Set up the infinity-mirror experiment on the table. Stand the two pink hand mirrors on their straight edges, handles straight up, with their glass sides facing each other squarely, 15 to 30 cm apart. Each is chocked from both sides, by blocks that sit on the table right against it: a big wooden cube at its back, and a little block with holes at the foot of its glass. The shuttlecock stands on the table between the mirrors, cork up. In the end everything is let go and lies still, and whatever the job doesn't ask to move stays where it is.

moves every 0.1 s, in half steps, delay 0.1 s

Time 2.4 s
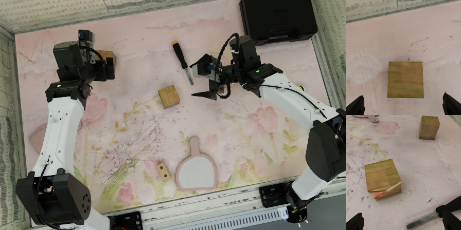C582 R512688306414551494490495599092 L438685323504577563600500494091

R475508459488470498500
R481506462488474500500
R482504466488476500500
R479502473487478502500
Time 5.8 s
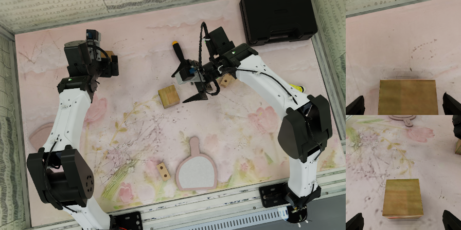C582 R503688299420551468463501593092 L438698331504577564600500493091

L505528495
L505524493
L505518493
L505516493
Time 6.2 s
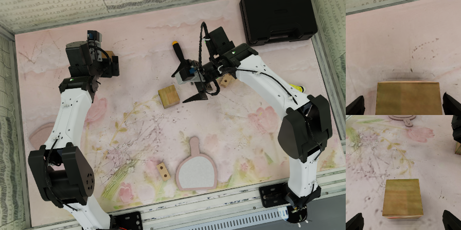C582 R503688299420551468463500593092 L438700331504576564600500493091

L504518491
L504518491
L503514493
L501508496
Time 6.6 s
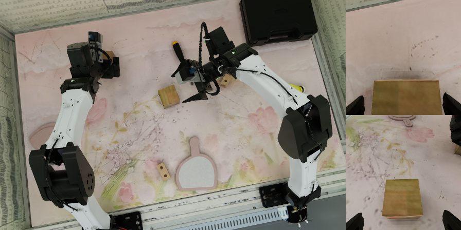C582 R503688299420551468463500593092 L438702330505577563600500492091

hold
hold
hold
hold
